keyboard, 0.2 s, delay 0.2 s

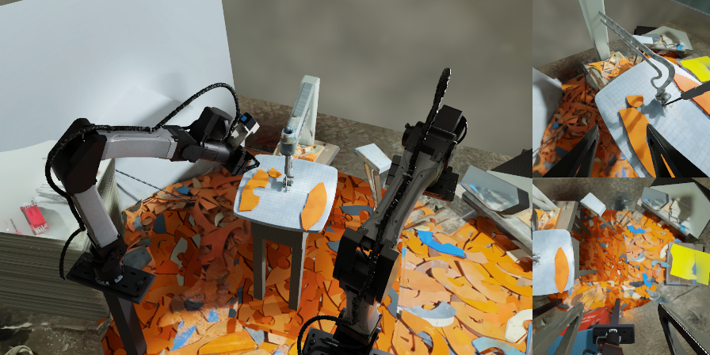R 333 800 778, 16 89 44, 93 1 -37, 93. L -42 932 1016, 63 62 47, 62 -3 -79, 60. Camera 1003, 0 70 71, 100 -1 0

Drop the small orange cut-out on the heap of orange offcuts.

L> d7 f6 w1 i1 e1 x1
